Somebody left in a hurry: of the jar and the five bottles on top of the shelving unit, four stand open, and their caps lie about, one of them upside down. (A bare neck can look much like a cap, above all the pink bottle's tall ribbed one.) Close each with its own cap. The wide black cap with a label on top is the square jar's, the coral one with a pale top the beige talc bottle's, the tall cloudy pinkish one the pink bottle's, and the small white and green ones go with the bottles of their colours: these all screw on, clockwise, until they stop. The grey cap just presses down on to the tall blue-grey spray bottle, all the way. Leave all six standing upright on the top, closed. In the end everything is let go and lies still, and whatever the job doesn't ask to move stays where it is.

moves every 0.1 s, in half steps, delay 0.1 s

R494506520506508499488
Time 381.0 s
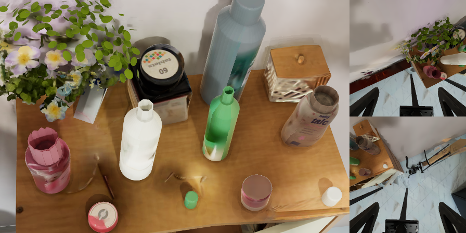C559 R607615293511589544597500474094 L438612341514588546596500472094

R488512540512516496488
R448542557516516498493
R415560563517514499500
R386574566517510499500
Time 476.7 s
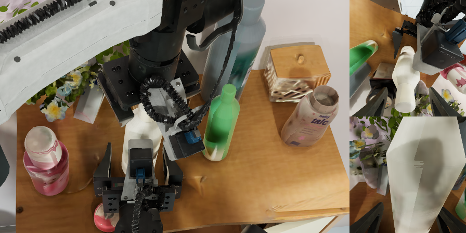C559 R499675341494505600600500506080 L499649339494600499412494453066

R509480436503508502500 L519450511519456467500
R502474425503504502500 L527444513523424455500
R518482426496498485500 L521468502512392450500
R535492432488492468500 L517494497501374448500
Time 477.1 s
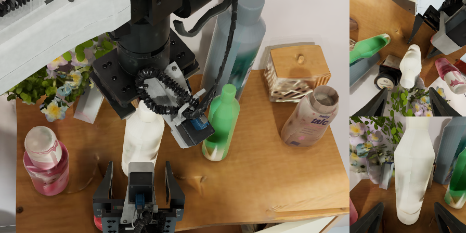C559 R500674330496504600600498504080 L500640338508599509425512435066

R593506458476492460500 L503522485488360456500
R633518480469492460500 L494532479481354461500
R661532506462490475500 L487528470476350472500
R664540520459488490500 L478524457473350480500
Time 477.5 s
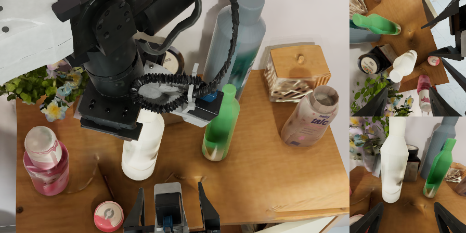C559 R516671322495514599598483507080 L496641332518598513484516403066

R648530526467482509500 L481512456473350487500
R631516523477476528500 L481510453476352493500
R623502543499476533500 L484516458478352497500
R619490567518476534500 L486526460479352498500
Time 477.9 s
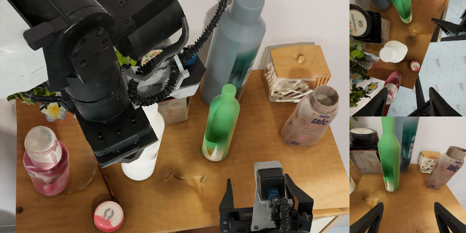C559 R547672328497527596599487507080 L493640323517598511552501415066

R603524569517482525500 L494550462479352498500
R590564560509484516500 L505568467482352498500
R542550549506484509500 L509592468485354497500
R503522545508484506500 L516606472491356496500
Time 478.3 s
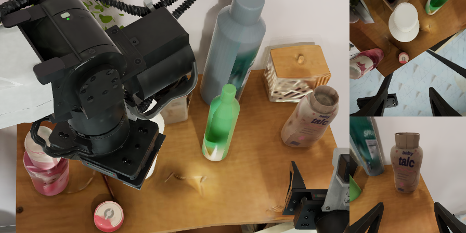C559 R571679338498523597600498503080 L492646315510599507595493468066

R480494530509484504500 L511622481498384499500
R482496517508488503500 L508628491504414501500
R486514503499490502500 L503622514508446503500
R491522499496492502500 L499614533507470504500
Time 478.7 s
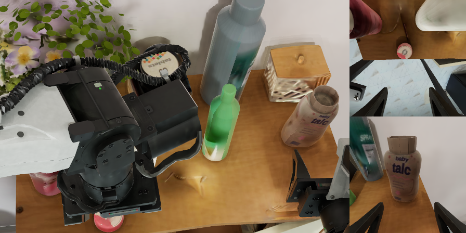C559 R571677343493517598600499507080 L492663308504600504598495521066

R493522500494494501500 L496594538507484507500
R493522500494494501500 L488582533504492512500
R496520499 L487556523505496511500
R497514501 L489540517506498509500
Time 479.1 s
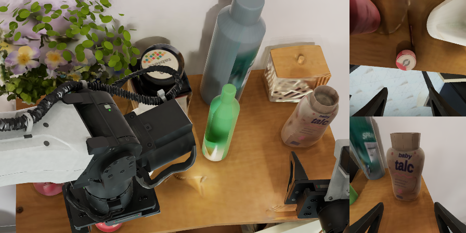C559 R570679342491518598600500509080 L492674310503600504595496531066

R499506502 L489532512506500509500
L486530510505500511500
L486528510504502512500
L484528509504502512500
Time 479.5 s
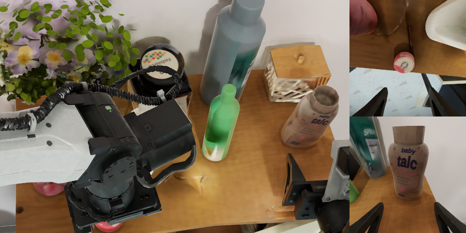C559 R569680343489519598599500511080 L492675311504600505595495532066

L486526507502502511500
L489518505503502507500
L495506504
hold
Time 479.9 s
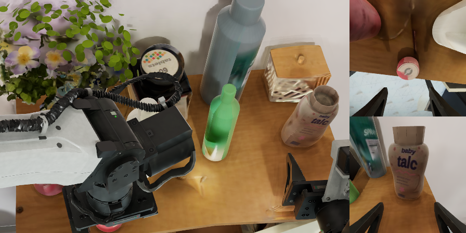C559 R569680343489519598599500511080 L490678312499600506595499532066

hold
hold
hold
hold
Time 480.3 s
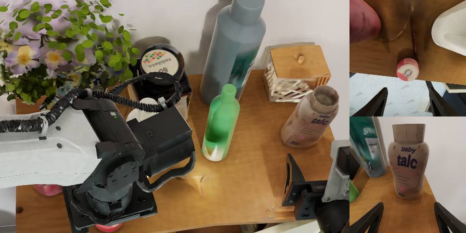C559 R569680343489520597599500511080 L490678312499600507595499531066

hold
R498496518504502501507 L503514509499502497500
R495494537509500501507 L508528520502504494500
R493500558512500501500 L504542522503504495500
R494514563512500501500 L503550517
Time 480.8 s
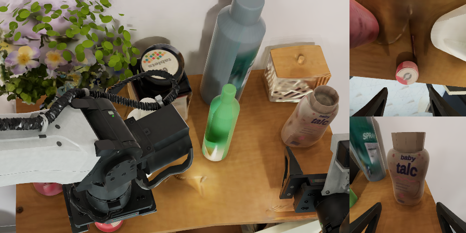C559 R569678347489516598599500511086 L490680314500600508595498531066

R493520553509500501500 L500546507498502499500
R493516543509500501500 L499540502497500501500
R494506523506500502500 L502526501
R495500511 L503514499
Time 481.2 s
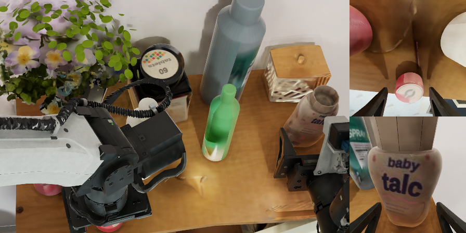C559 R569681356489512599599500511086 L488687315499600507595499530066

R496500499 L504506501
R496502499 L504504501
R496500499 L504504498
R496500499 L502504497
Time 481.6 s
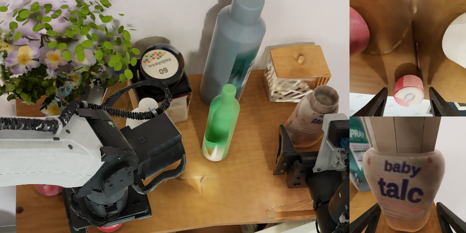C559 R569681356489511599599500511086 L489688315499600507595498530066

R496502499 L502504497
L502504497
L502502497
hold
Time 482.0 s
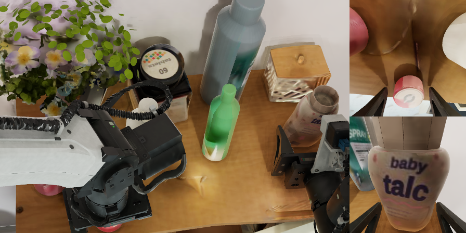C559 R568681356489511599599500511086 L489689315499600507595499530066

hold
hold
hold
hold
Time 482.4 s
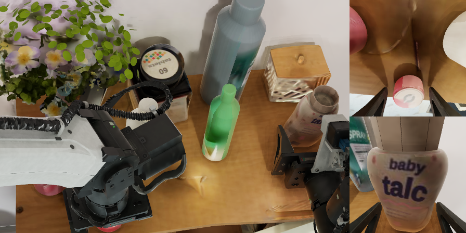C559 R568681356489510599599500511086 L489689315499600506595499530066

R500500500500500500461 L500500500500500500463
R500500500500500500461 L500500500500500500463
R500500500500500500478 L500500500500500500480
R500500500500500500484 L500500500500500500486
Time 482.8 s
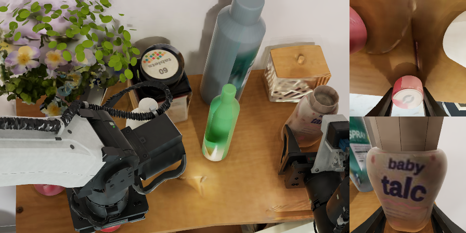C559 R568681356489510599599500511064 L489689315500600506595498530044

R500500500500500500484 L500500500500500500486
R500500500500500500484 L500500500500500500486
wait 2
L492482487497498505490
L482466476493498510490
R503480492503508499490 L482438469494500513490
R506462487504516501490 L491412467495502511490
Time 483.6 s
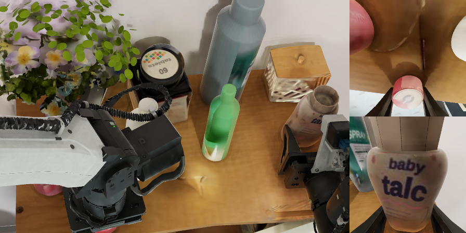C559 R568681356490510599599500510064 L487688313496600504595503531044

R479466460502522501490 L507376476502512508490
R454472436496526502490 L511352481504520508490
R430472425496526502490 L519338486506544506490
R428472424499526502490 L521332487507566507490
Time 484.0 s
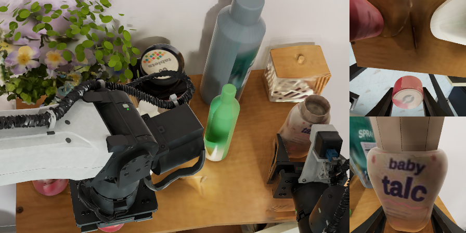C559 R562681349497513599600500503064 L491672310495600504597504524044

R440472431503530502490 L544350503504592505490
R449472435506534502490 L568370517501612506490
R451476441508536503490 L590422538498620506490
R446482440507534500490 L600466548496622509490
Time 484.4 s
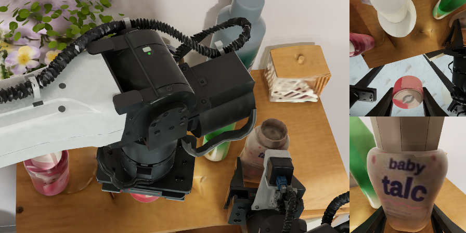C559 R545680338504515599600498496064 L505647313503599510599499483044

R441490441504534501490 L591498544497606508490
R434498447503534499490 L585504542500590500490
R437500458503526502490 L549502528500560500490
R444502465503520502490 L524498518500536500490
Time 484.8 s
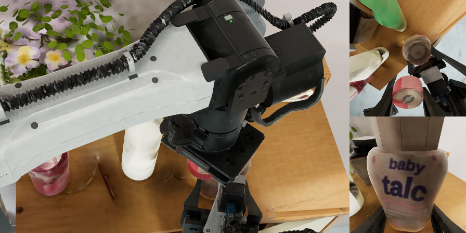C559 R529678329512511599599500488064 L521648320505600507579500438044

R476516479501516498490 L504500508500518500490
R496524488498514496490 L499500504500510500490
R512520496498510496490 L501500503
R514510497498508496490
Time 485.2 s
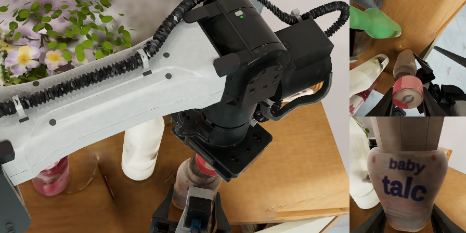C559 R522680325516510598599501484064 L523648321505600506572501430044

R512504501499506497490
R512502501
R510502499
R509502501
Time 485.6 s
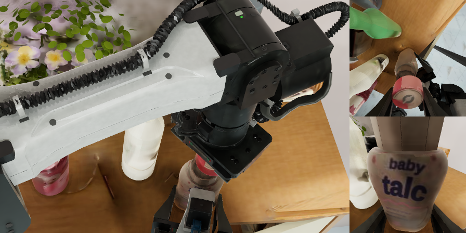C559 R522681325517510598598501483064 L523648321505600506571501430044

R509502501
R507502500
R503502499
R503504499
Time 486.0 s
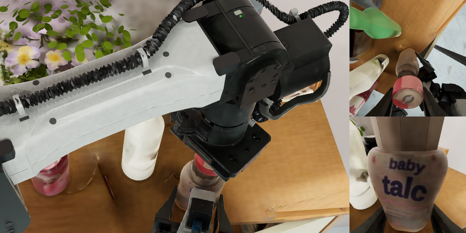C559 R523681325518510598598500482064 L522648322505600506571501429044

hold
L504506505502502497507
L509514508504506493500
L506520509504506493500
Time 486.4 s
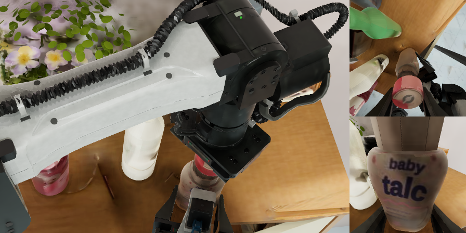C559 R523681325518510598598500481064 L522650322504600505570501429044

L507512507504506491500
L507502507505504489500
L510494507506502487500
L510496507507500490500
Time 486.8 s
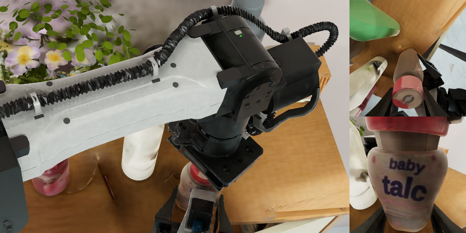C559 R523681325519510598598500481064 L522657322502600504569501427044

L510498507507500490500
L504500505506500492500
L501504503503500495500
L501504503
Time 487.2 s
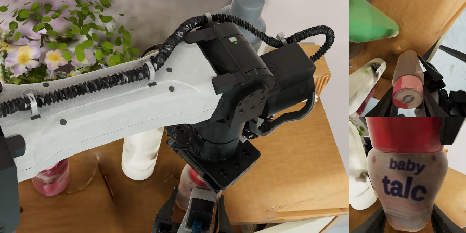C559 R523681325519510598598500481064 L522659322505600505568501427044

L501504503
hold
hold
hold
hold
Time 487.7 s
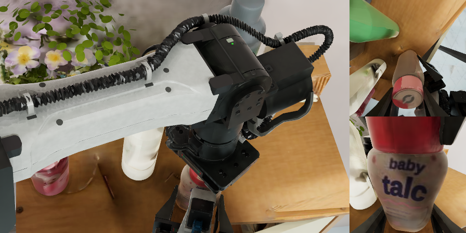C559 R523681325519510598598500481064 L522659322505600505568500427044

hold
hold
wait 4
L502504504502528501500
L502504504502556501500
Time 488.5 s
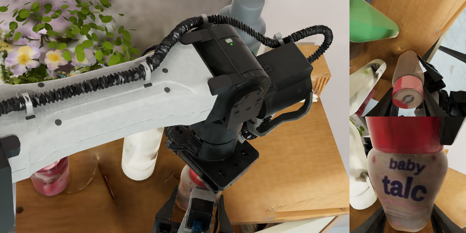C559 R523681325519510598598500481064 L522659322506600505567500426044

L503504502503582502500
L502504501503598502500
L500504500502618504500
L498504499502634504500
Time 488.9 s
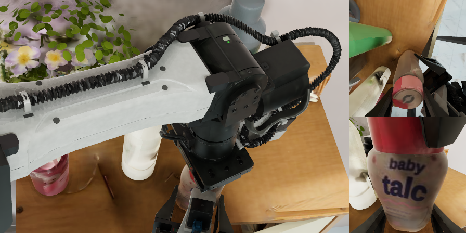C559 R523681325519510598598500481064 L522659322507600504539501408044

L497504498501646506500
L495504497501652506500
L495504497500654507500
L495504497502656508500
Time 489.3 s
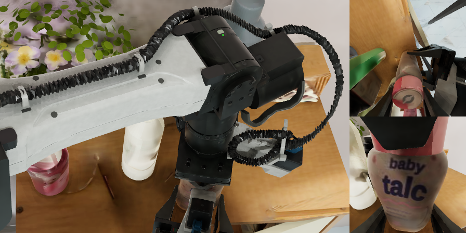C559 R523681325519509598598500481064 L521659323508600500477502403045

L495504497502654508500
L495502497502652508500
L497502498502632508500
L498502499503614507500
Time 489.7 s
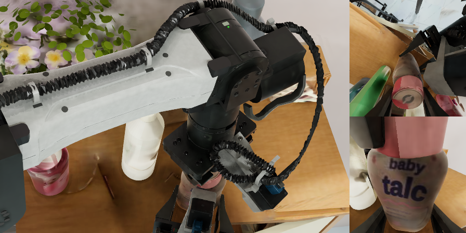C559 R524681325520509598598500480064 L522659323507600496424502435045

R493502500 L493502500504592508500
R487502501499492502490 L490502501504576508507
R487500501499492502490 L491502499503558509500
R487500501499492502490 L491502499503544509500
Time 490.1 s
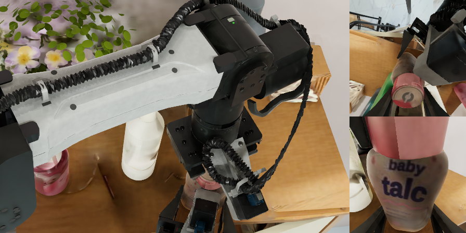C559 R525681324523509597597499477064 L523659324506600495408504462046

R487500501499494502490 L491500496502532508500
R489500502 L489500495502522508500
R492500502 L490500493499518509500
R492500502 L490500493499512509500
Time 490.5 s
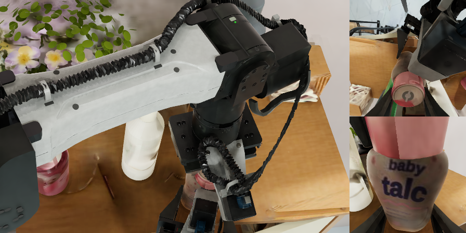C559 R525681325522509597598499478064 L523659325505600496404504474045

R492500502 L490500493497508508500
R492500502 L490500493498504506500
R492500502 L490502493
R492500502 L491502492
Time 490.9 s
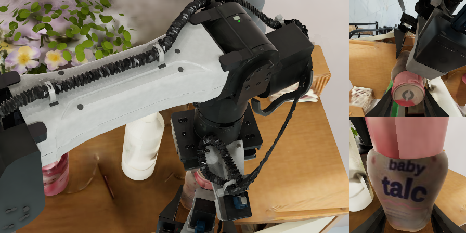C559 R525681325521509597598499479064 L523659325504600497402503479044

R494500501 L491500492
R494500501 L491502492
R494500501 L491502492
R494500501 L492502490
R494500501 L494502491
R494500501 L494502491
R494500501 L493502493
R496500499 L493502493
L493502493
L494502494
L494502494
L494500494
L494500494
L494500494
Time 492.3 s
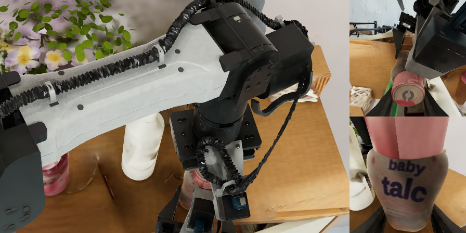C559 R524681325520509598598499480064 L522659325502600497402502479044

L494500494
L494500494
L496500495
L497500493
L497500493
L496500495
L498500496
L498500496
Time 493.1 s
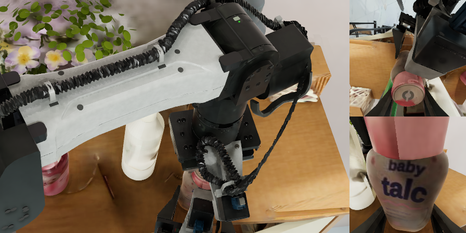C559 R524681325520510598598499480064 L522659325502600497402501478044

L499500494
L499500494
L499500494
L499500494
L501500496
L501500496
L501500496
L501500496498500499516
L501500496498500499516
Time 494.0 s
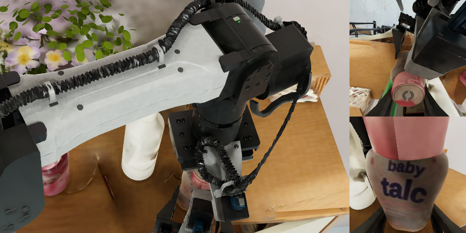C559 R524681325519510598598500481064 L521659325501600496402500479047

R503498502 L506498499499500497510
R503498502 L513492506503498492500
R503500502 L513492506503498492500
R503498502 L513492506503500492500
R503498502 L513492506503500492500
R503498502 L513492506503500492500
R503498502 L504476501501500496500
R503498502 L495458497499500497500
R503498502 L503432502505500489500
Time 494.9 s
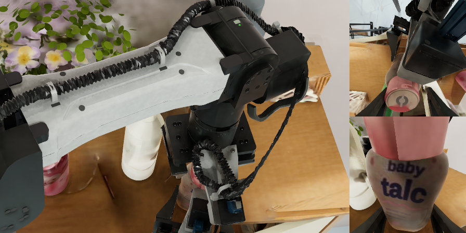C559 R523681325519510598598501481064 L520660323499600495402497478060

R506498502 L514414512511500481500
R506478509504494501490 L514418514513500480500
R504456515506486502490 L514424514514500478500
R536462529503478499490 L513444513514500483500
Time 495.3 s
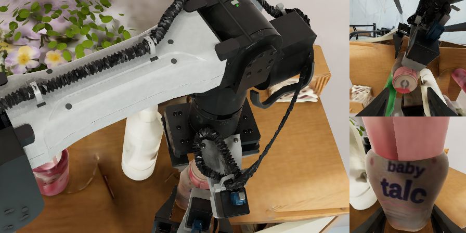C559 R523681325517511598599501483064 L520652323501600495402500478060

R571466545504478498490 L513458516513500484500
R598468555506482499490 L517466518513500484500
R603470559504482498490 L519468518513500484500
R590470555505480496490 L519468518513500484500
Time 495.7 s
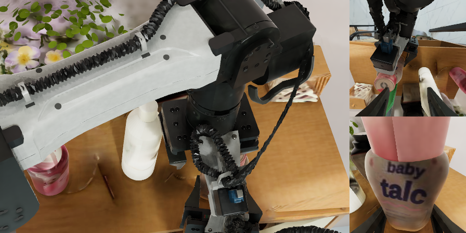C559 R534681331506515599600501494064 L519649322502600495402501478060

R583470555504478493490 L519468518513500484500
R578472559509478494490 L518472519513500484500
R579474562510478492490 L516478516511500488500
R582478569514478493490 L511490512507500493500
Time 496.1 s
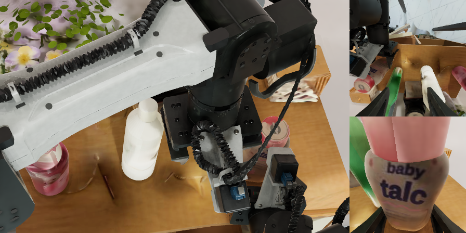C559 R549681340497518598600503503064 L520646323507600498403506478060

R583484574517480492490 L505500511
R577486568519488493490 L502506508
R569486558518494491490 L499506504
R546496535514498490490 L498506503
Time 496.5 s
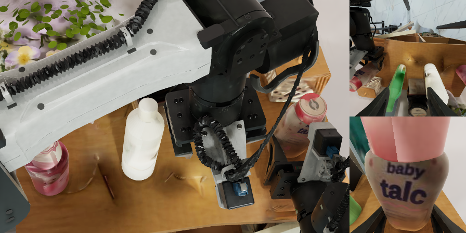C559 R563681352489515598599505510064 L522645324510600500403510479060

R532504521511500491490 L499506502
R521504509508504491490 L499506502
R517504504507506490490 L500506500
R516504501504508491490 L500506500
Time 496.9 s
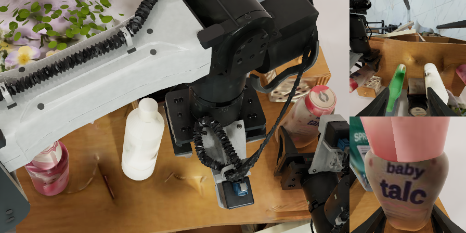C559 R566681356486512598599504513064 L522645324510600501403510479060

R519504501504508491490 L498506499
R519504501504508491490 L498506499
R519504501504508491490 L498506499
R516504501503508492490 L498506499
R516504501502506494490 L498506499
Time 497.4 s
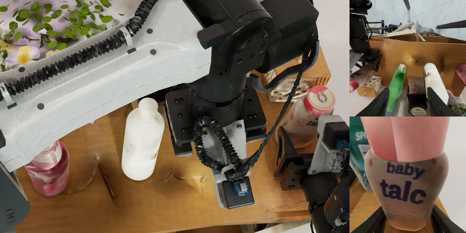C559 R565681356486511598599502514064 L522645324510600501403510479060

R514502500501506496490 L499506497
R514502500501506498490 L499506497
R514502500500506500490 L498506499
R512502501 L500506500
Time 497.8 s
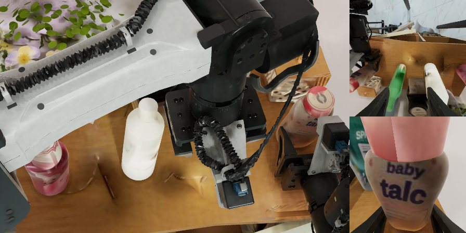C559 R566681356487510599599500513064 L522645324510600501403510479060

R507502500 L498506499
R503502499 L498506499
L498506499
L498506499
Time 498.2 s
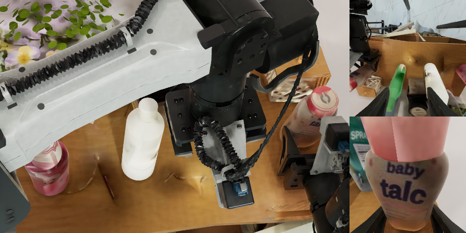C559 R567681356489509599599500511064 L522645324510600501403509479060

hold
hold
hold
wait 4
R498502499498500499524
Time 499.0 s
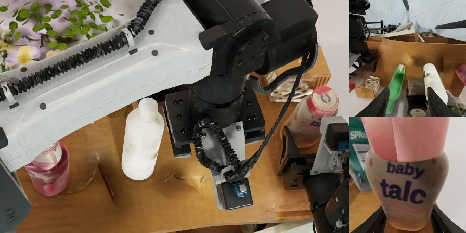C559 R568681356489509599599500511064 L521646324509600500403509479060

R498502499498500499524
R498500499500500500518
R495474504512498501500
R494472506512498501500
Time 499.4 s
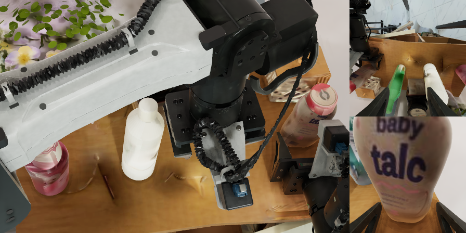C559 R568685355490515598600500510086 L521646324509600500403509479060

R495472504512498501500
R495472504512498501500
R495474504511498502500
R496476488506498502500
R498480470500498500500
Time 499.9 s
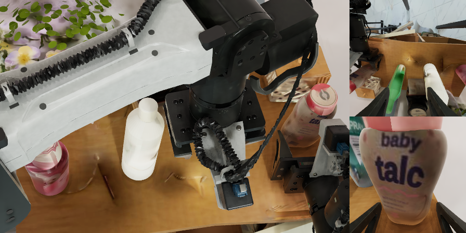C559 R568683355490513599600500510086 L521646324509600500403509479060

R499480447494498498500
R499464437496498499500
R499460430493498500500
R501462426491498499500
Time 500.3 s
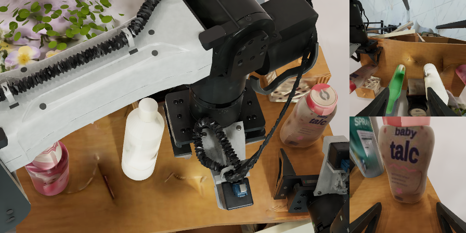C559 R569684345490519598600500510086 L521646324509600500403509479060

R503446430
R503432435
R500434452503498499500
R499446466504498501500
